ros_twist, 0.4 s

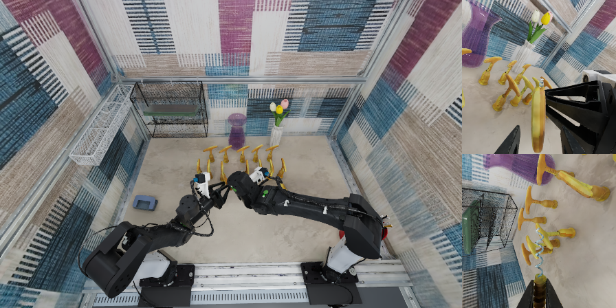R 321 40 197, 82 25 -52, -41 -38 -83, 10. L 284 83 193, 72 -70 -2, -57 -60 56, 38. Camera -113 60 883, 63 0 -78, -1 -100 -1

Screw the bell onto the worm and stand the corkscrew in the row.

right_twist: {linear: {x: -0.027, y: 0.024, z: -0.001}, angular: {x: 0.00, y: 0.00, z: 0.08}}
right_gripper: {position: 0.000}
left_twist: {linear: {x: 0.002, y: 0.000, z: 0.000}, angular: {x: 0.01, y: 0.00, z: 0.01}}
left_gripper: {position: 0.000}
